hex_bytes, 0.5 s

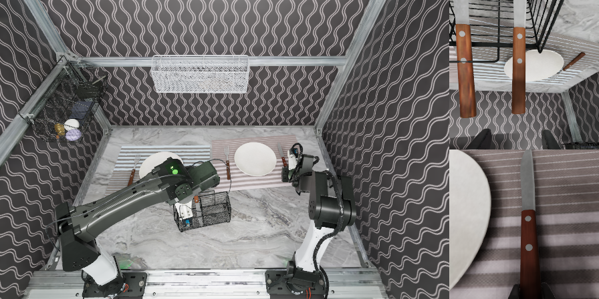R 294 869 570, -7 70 71, 100 4 6, 16. L -151 658 365, -27 80 53, -94 -9 -34, 43. Camera 888, 0 78 62, 100 0 0

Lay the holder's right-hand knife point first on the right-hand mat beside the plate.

8047FE7FC8077FB800E0F80080080080080080087A
